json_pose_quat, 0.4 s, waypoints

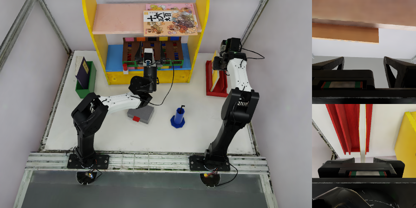R 491 -375 187, 57 -5 -82, 10 100 0, 38. L 397 -3 416, 85 -1 53, 3 100 -3, 79. Camera -198 -24 969, 49 -1 -87, 1 -100 1
{"right": {"position": [0.491, -0.375, 0.187], "rotation": [0.300, 0.047, 0.953, -0.013], "gripper": 0.038}, "left": {"position": [0.397, -0.003, 0.416], "rotation": [0.875, -0.008, 0.484, -0.020], "gripper": 0.079}}

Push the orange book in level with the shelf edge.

{"right": {"rotation": [0.299, 0.047, 0.953, -0.013]}, "left": {"position": [0.414, -0.070, 0.424], "rotation": [0.888, -0.011, 0.458, 0.020]}}
